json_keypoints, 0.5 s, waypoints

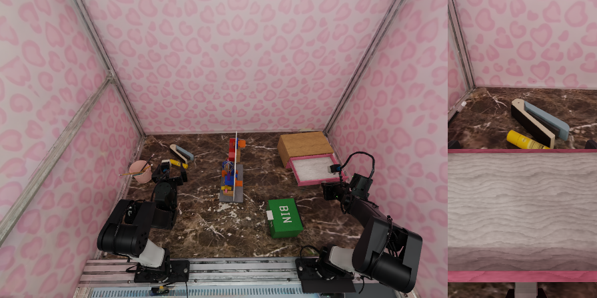R 312 -392 88, 75 7 -66, 10 -100 0, 14. L 375 301 172, 99 15 0, 15 -99 -5, 91. Camera -114 59 873, 64 1 -77, -1 -100 -2
{"right": {"points": [222.4, -400.8, 167.6, 310.2, -375.1, 88.1, 313.4, -409.1, 88.0]}, "left": {"points": [256.7, 283.5, 171.4, 383.6, 246.2, 168.8, 367.2, 356.2, 174.4]}}

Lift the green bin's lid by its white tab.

{"right": {"points": [221.8, -399.8, 168.4, 309.1, -361.8, 89.9, 314.7, -419.2, 89.5]}}
